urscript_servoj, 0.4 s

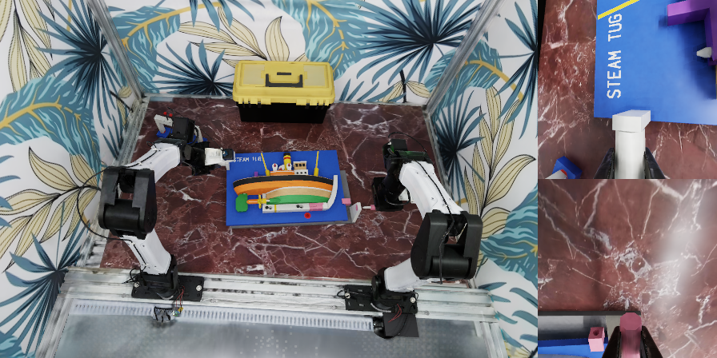R joints 0 85 62 -65 0 84, 254 -304 91, 0 0 -100, -100 -10 0, 14. L joints -4 98 62 -27 26 79, 388 205 78, 36 -46 -81, -93 -10 -36, 22. Camera -179 10 979, 50 2 -87, 5 -100 1
servoj([-0.0036, 1.4887, 1.0766, -1.1285, 0.0067, 1.4683]) # right
rq_move(217) # right
servoj([-0.0637, 1.7122, 1.0888, -0.4758, 0.4513, 1.3875]) # left
rq_move(196) # left

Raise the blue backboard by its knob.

rq_move(255) # right
servoj([-0.1077, 1.3609, 1.0871, -0.7159, 0.4551, 1.3536]) # left
rq_move(255) # left
